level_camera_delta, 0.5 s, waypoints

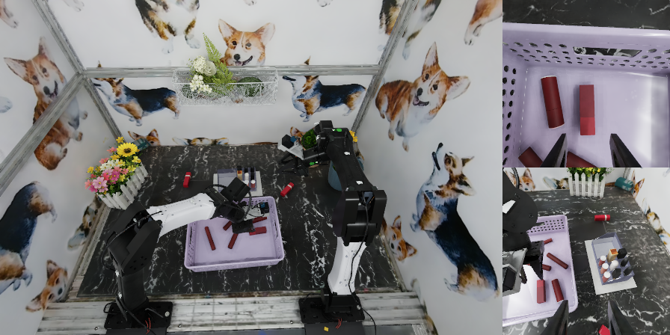R 105 640 535, -84 54 6, 7 -1 100, 37. L 3 814 399, 51 86 6, 14 -2 -99, 40. Camera 889, 0 77 64, 100 0 0

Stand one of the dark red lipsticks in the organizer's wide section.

R500500500500500500499 L501519501501498502501
